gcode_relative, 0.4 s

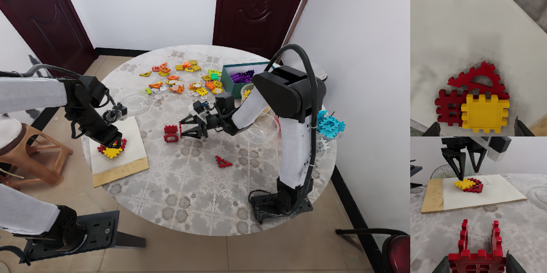R 318 -14 62, -1 98 -19, 100 2 3, 51. L 285 253 55, 8 -3 -100, -58 -82 -3, 67. Camera -79 -1 563, 56 -15 -81, -15 -99 8

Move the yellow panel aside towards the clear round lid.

T1 G91 G1 X-0.1 Y2.5 Z-4.7 A0.0 B0.0 C0.0 S47.3
T2 G91 G1 X1.0 Y-0.2 Z-8.4 A0.1 B-0.1 C0.2 S66.0
